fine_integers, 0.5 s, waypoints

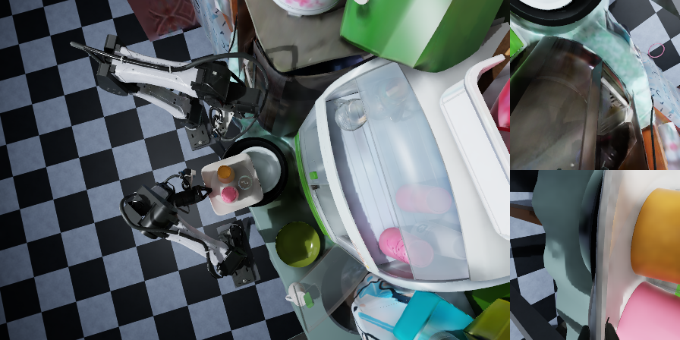R -54 4 123, 74 2 -68, 68 -1 74, 8. L 161 209 449, 18 15 -97, -73 68 -3, 20. Camera 130 -69 1233, 3 9 -100, 95 -32 0
-5449,437,12341,17362,17444,7848,789,16101,20899,44902,-11692,26748,947,1990

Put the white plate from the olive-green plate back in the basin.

5288,2960,12587,17172,17345,8006,0,16450,21761,46243,-10135,26925,1027,2014
